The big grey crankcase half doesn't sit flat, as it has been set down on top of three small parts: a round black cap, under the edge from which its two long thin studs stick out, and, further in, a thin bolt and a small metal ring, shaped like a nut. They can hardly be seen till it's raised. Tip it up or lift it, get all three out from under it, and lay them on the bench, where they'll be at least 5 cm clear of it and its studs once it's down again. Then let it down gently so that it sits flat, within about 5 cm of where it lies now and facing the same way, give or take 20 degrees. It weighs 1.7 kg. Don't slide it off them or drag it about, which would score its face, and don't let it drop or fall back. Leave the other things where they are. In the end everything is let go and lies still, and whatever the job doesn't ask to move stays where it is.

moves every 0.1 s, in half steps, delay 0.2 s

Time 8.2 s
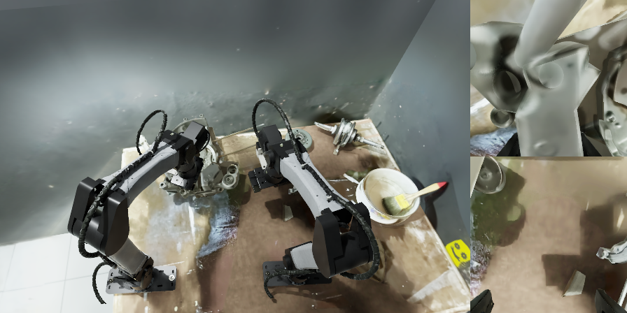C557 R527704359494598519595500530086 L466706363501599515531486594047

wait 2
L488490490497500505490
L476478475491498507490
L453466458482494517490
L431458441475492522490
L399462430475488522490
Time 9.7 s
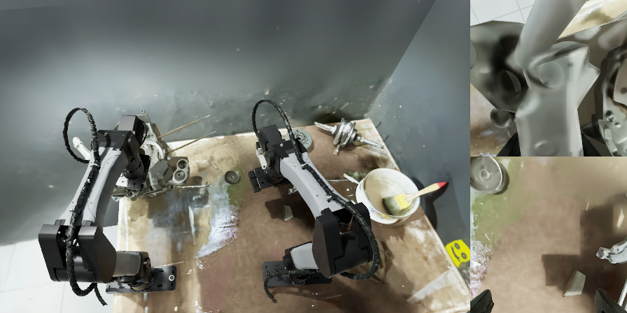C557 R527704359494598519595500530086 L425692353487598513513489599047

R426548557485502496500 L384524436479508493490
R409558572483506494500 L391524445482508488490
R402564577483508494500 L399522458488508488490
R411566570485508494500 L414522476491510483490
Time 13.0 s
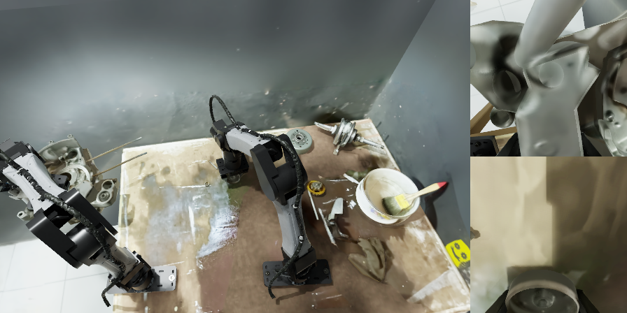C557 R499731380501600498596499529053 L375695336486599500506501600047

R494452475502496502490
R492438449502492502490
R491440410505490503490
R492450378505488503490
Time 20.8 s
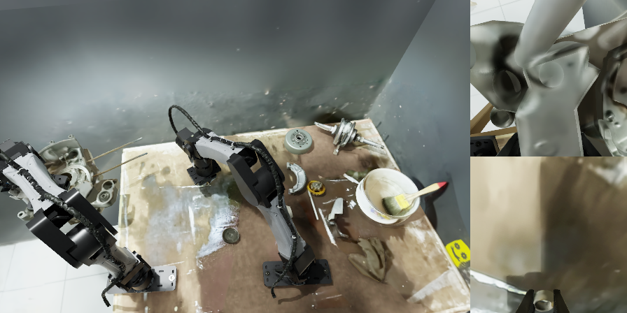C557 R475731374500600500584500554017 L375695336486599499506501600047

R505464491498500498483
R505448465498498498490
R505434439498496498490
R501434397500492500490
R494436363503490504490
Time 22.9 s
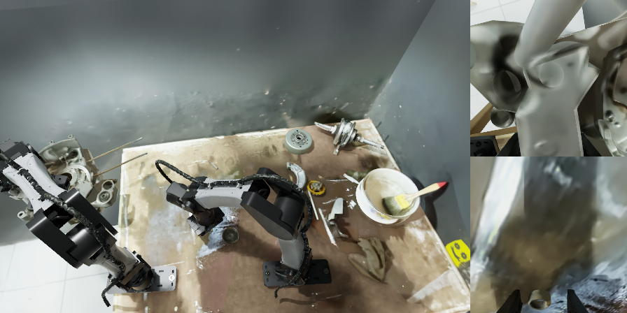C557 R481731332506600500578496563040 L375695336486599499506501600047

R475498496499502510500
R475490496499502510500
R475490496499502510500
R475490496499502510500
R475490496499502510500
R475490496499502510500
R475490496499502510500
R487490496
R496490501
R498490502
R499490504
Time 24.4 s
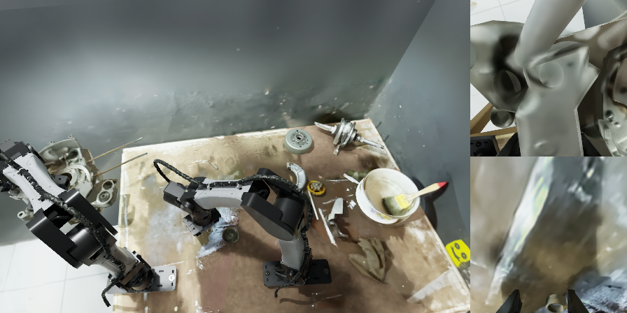C557 R476730332500600499579500562040 L375695336486599499506501600047

hold
hold
hold
hold
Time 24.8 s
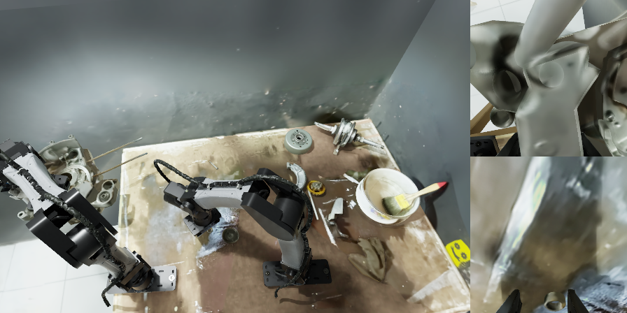C557 R477730331501600499579500562040 L375695336486599499506501600047

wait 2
R500480500
R500462500
R501448520
R502446540
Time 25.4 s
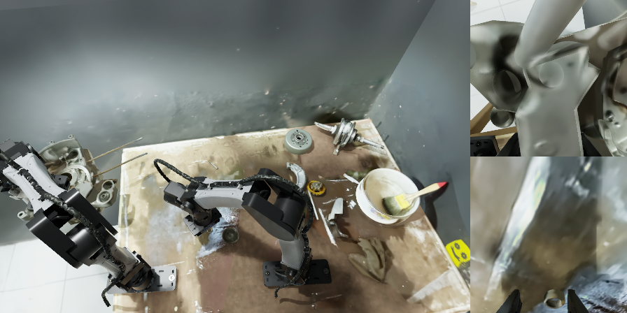C557 R477729331501600499579500562040 L375695336486599499506501600047

R511464577500496498500
R520482608499496496500
R526500634497492492500
R525518642495488491500
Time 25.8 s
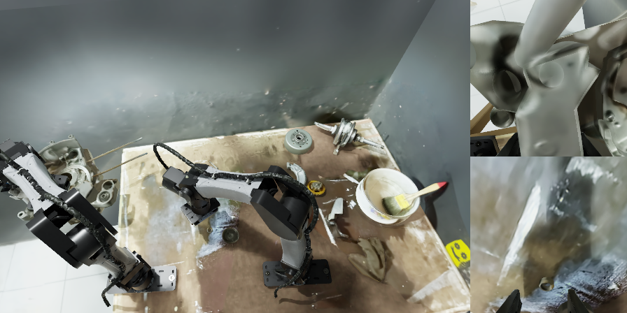C557 R476719340497600501580502560040 L375695336486599499506501600047

R525526644495484491500
R523524644495482491500
R520522639495482493500
R521526632493484493500
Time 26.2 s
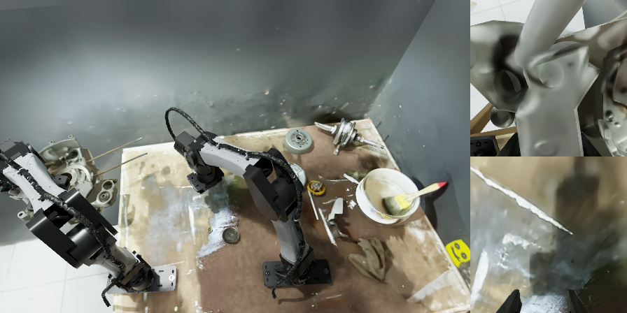C557 R478718365497600502580501560040 L375695336486599499506501600047

R524538608493486491500
R525548587490486489500
R521564549488488490500
R518574526489490492500
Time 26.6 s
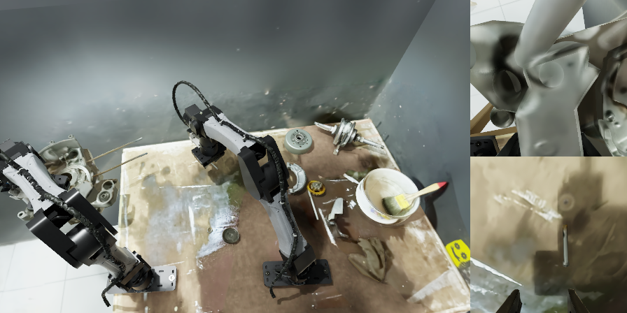C557 R479718388497600504578500562040 L375695336486599499506501600047

R515574504491492491500
R510566501493494495500
R508556501495496495500
R508550503495496495500
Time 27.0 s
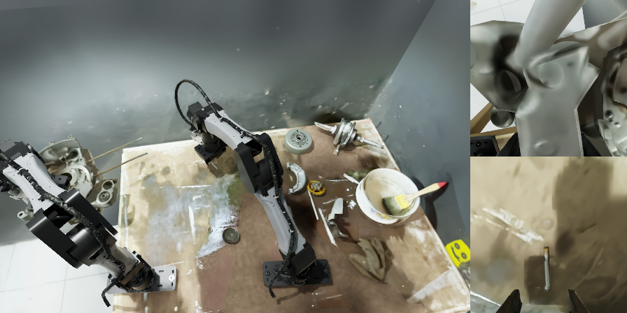C557 R480724393499600501576500565040 L375695336486599499506501600047

R508542503495496497500
R508542503495498495500
R508542501493498495500
R510542501493498495500
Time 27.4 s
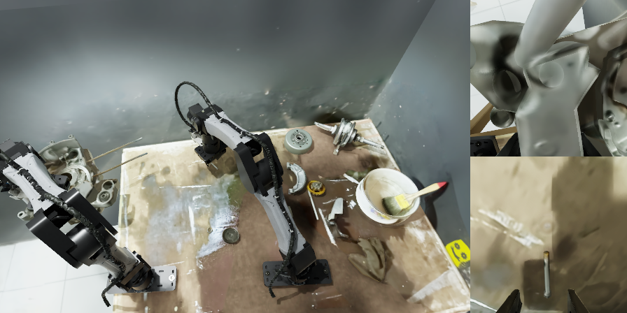C557 R480725393498600501575500566040 L375695336486599499506501600047

R508536501495498497500
R507518503
R502504502
hold
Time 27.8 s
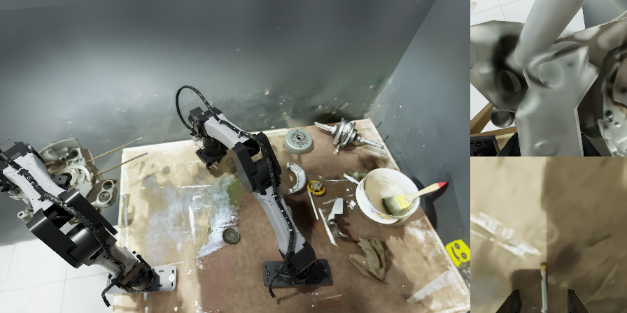C557 R481730393500600499575501566040 L375695336486599499506501600047

hold
hold
hold
hold
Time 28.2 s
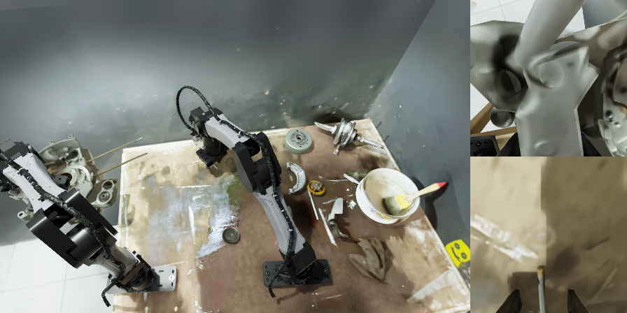C557 R481731394500600499575501566040 L375695336486599499506501600047

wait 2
R500504500
R500512498
R500510500500500500460
R500508498500500498460
R499508496498500498482
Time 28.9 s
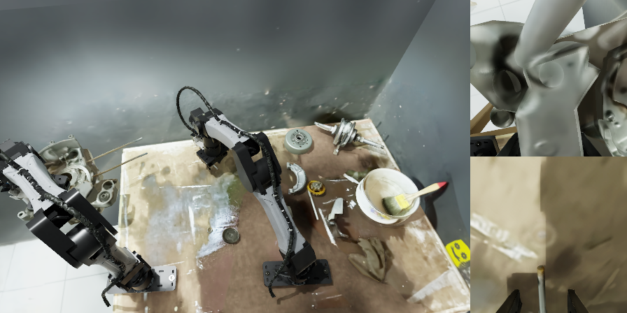C557 R482731394500600499575500566029 L375695336486599499506501600047

R499508496
R502508498
R499508496
R501486494
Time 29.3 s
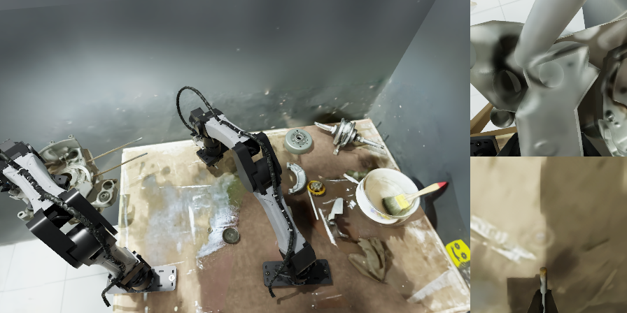C557 R482731394500600500575500566004 L375695336486599499506501600047

R501466494
R514450472498492498497
R524438454500484500497
R550442414500472502497
R561438392507464505497
R561446380511456508497
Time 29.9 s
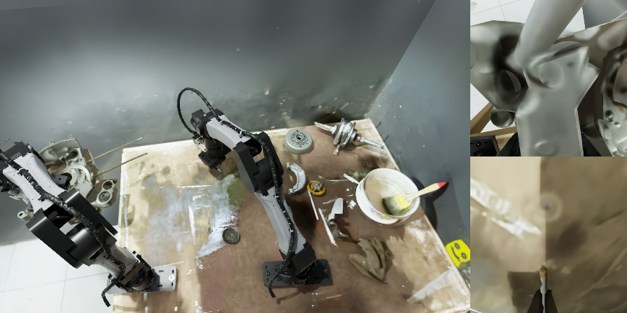C557 R486730388504600495572501569004 L375695336486599499506501600047

R554458383514452512497
R552472385514448512497
R556480385512448512497
R553482389512452510497
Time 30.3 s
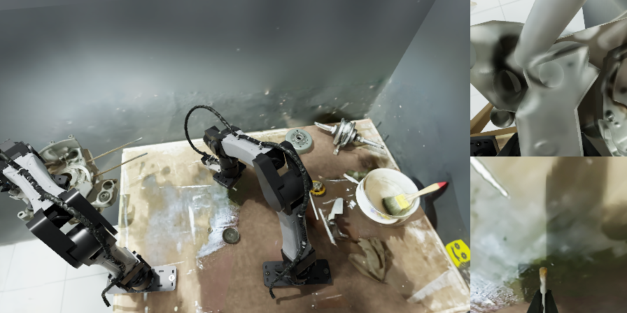C557 R499724364505600493558503582004 L375695336486599499506501600047

R551482393512456510497
R541488409509460509497
R539496420507464509497
R524510446507470507497
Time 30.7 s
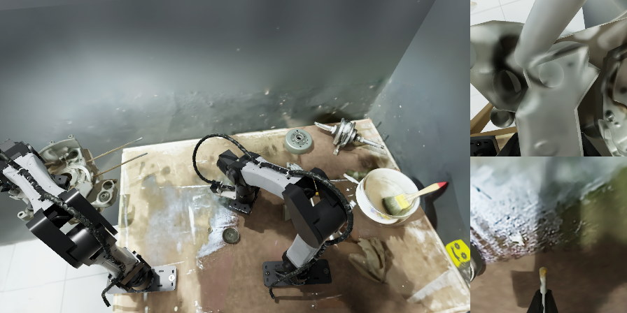C557 R511723343503600496537503593004 L375695336486599499506501600047

R515520463505476505497
R502528488505484505497
R494532501507490505497
R489528508507494505497
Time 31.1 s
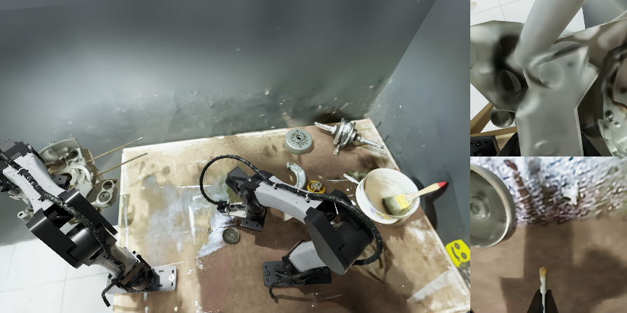C557 R517726333503600497524503597004 L375695336486599499506501600047

R489524510507496505497
R489514510505496505528
R491506507505496503528
R493500505505498503520
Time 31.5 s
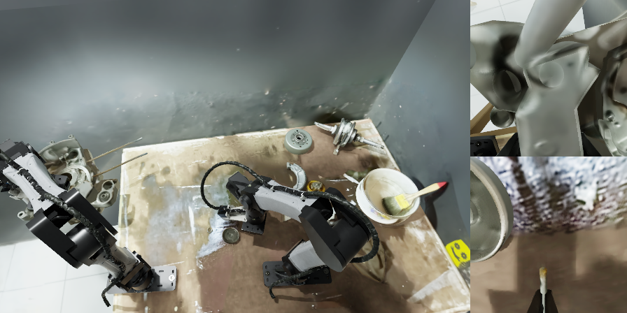C557 R517730332502600497522502598008 L375695336486599499506501600047

R495500505
R495500505
R495500505
R495492505
R494486503
R495486505
R495486505
R495486505
R495486505
R495486505
R495486505
R495488505
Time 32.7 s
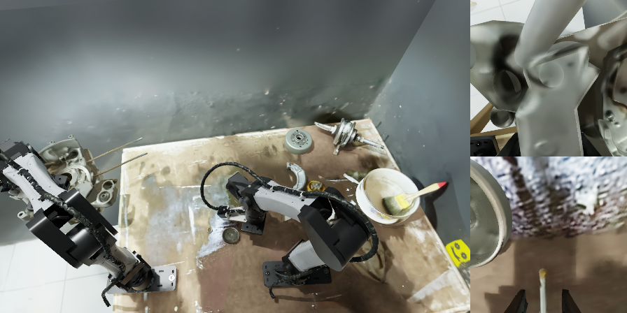C557 R516731333502600498521502598031 L375695336486599499506501600047

R494490503
R498494500
hold
hold
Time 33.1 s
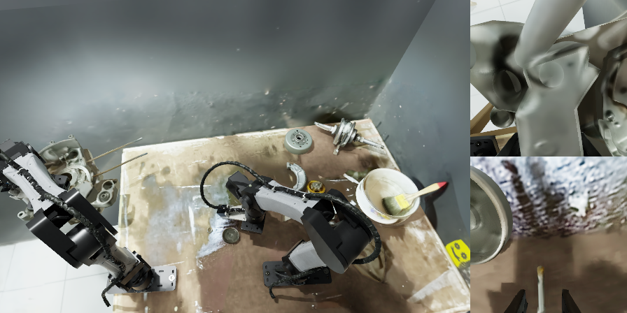C557 R516729333500600499521500598031 L375695336486599499506501600047

hold
hold
R498480500 L519500505500502500490
R498458500 L538500511500504500490
R509432505500508502500 L571500516500506500490
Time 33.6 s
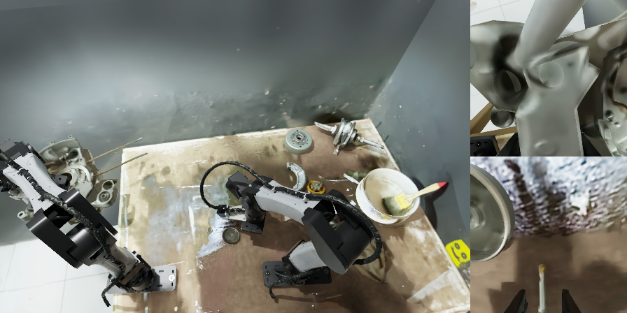C557 R516729333501600499521501598031 L375695336486599499506501600047

R521422507500516500500 L598498522500510502490
R552424511498540500500 L623494526502512502490
R577430513498560500500 L633492525502510502490
R593440517496576503500 L637496522500506500490
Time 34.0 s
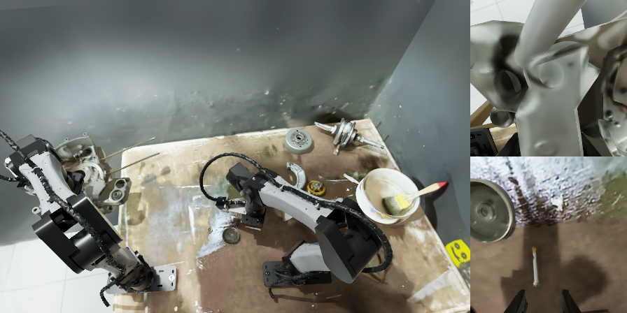C557 R516718336498600503524497597031 L386696340486599500512501599047

R593446517499580504500 L634500521498502500490
R590450521499582506500 L630502519496498503490
R586450522499580508500 L626504520497496505490
R582450524499580510500 L621502523499496508490
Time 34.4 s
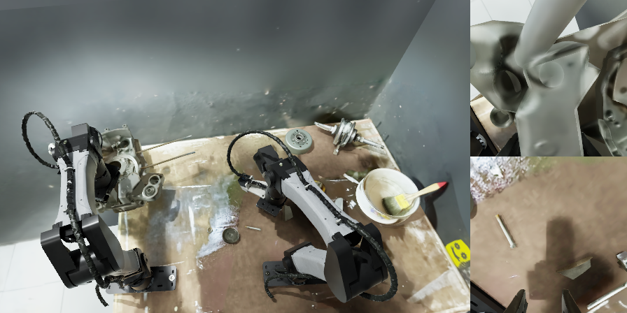C557 R530707341497600507559496581031 L410694346488599504525499597047

R577450527502580512500 L615502526499494510490
R566456523502572512500 L608506531498494512490
R556464522500564512500 L601508540498492514490
R537478517497548510500 L586510546503492518490
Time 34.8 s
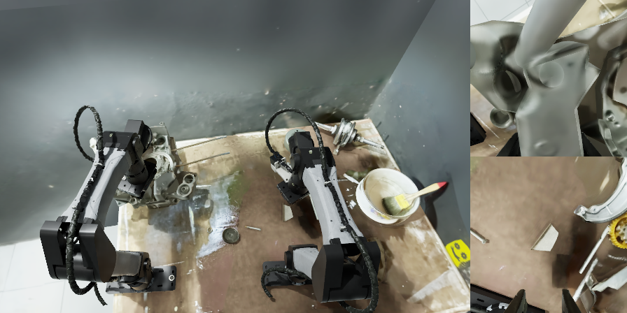C557 R545698346499599512587495549031 L436695349493600504532499595047

R524488513497538510500 L572510548509494517490
R509496507499524508500 L556518548511494519490
R503500506499516506500 L545526548513492520490
R499502506499510506500 L531530544511492521490
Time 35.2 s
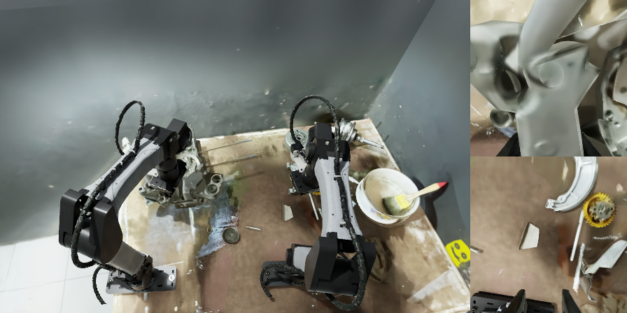C557 R552693349499599513596497527031 L455699352494600499535503594047

R497502508501508506500 L520532542511494523490
R497504508501506506500 L506522538511494523490
R499504508501506504500 L495512535513496522490
R499504508501506504500 L485502533513498522490
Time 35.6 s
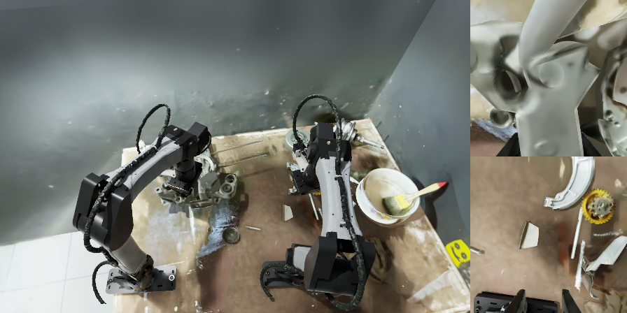C557 R553693348499599513597498524031 L465705355495600498533503594047

R499502506 L476494530513500522490
R499500504 L472492526514500524490
R501500504 L469492525512502525490
R501498504 L469492523512502525490
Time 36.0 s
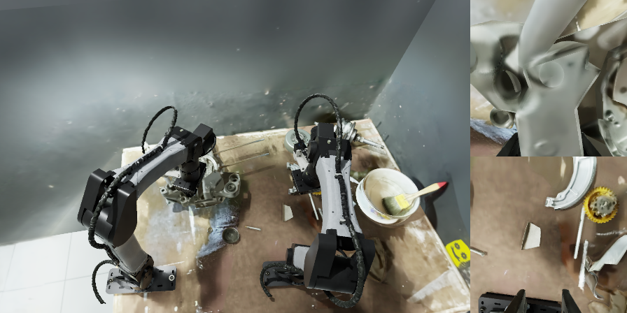C557 R552693349497599512598500522031 L467707356496600499531502595047

L469492523512502525490
L469492523512502525490
L469494521511502523490
L466494517509502523490
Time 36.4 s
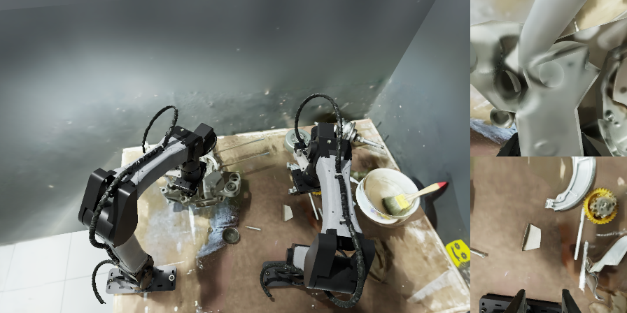C557 R552693349497599512598500521031 L468707357495600500531502595047

L468496513507500521490
L471496510507500517490
L477498507506500513490
L481498507505500509490
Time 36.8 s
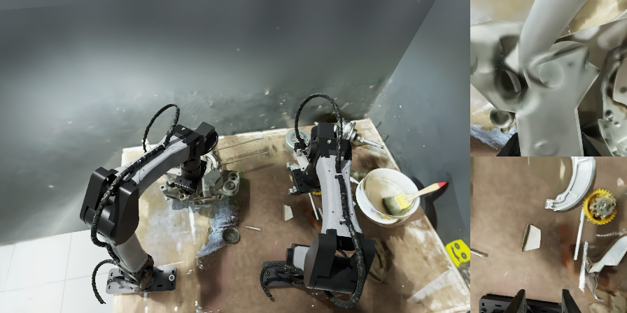C557 R552693349497599512598500521031 L466707358491600502531501595047

L486498504503500508490
L490500503
L494500501
L496500501
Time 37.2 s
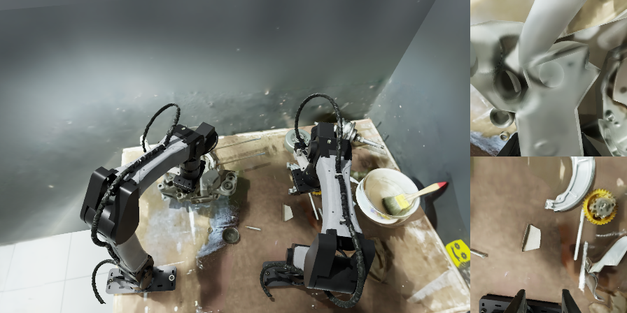C557 R552693349497599513598500521031 L464706359487599503531501595047

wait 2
L500514502502500500490
L503528504
L503538504
L500548502
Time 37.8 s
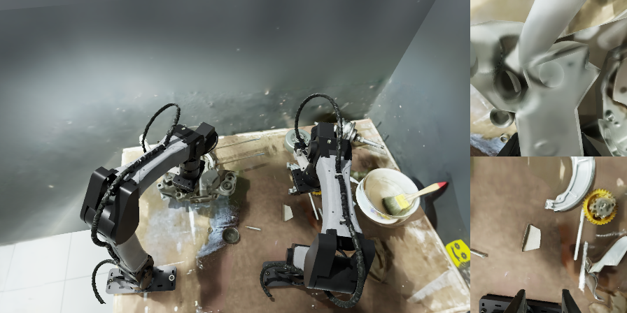C557 R552693349497599513598500521031 L464706359486599504532501595047

L500548498
L498544498
L497538496
L500534498
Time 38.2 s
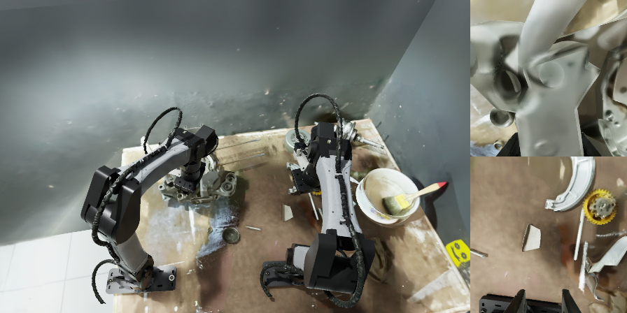C557 R552693349497599513598500521031 L464710360486599505532500595047

L496536486494500501490
L493538477488500502490
L492534475488500502490
L495530477488502502490
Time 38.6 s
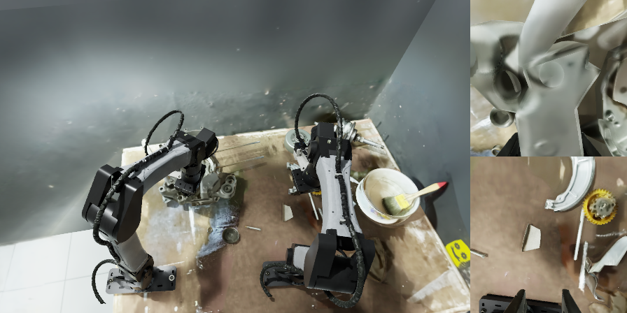C557 R552693349497599513598500521031 L464713360486599505532500595047

L494530475488502502490
L492528475486500502490
L492528475486500502490
L492528473486502502490
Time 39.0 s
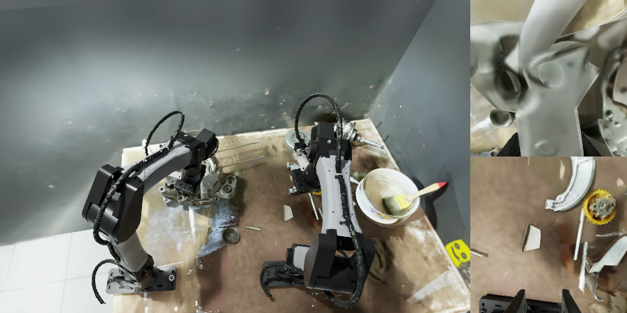C557 R552693349497599513598500521031 L464713360486599505532500595047

L494526473486502502490
L494524473486502504490
L492522473486500504490
L492522473486500504490
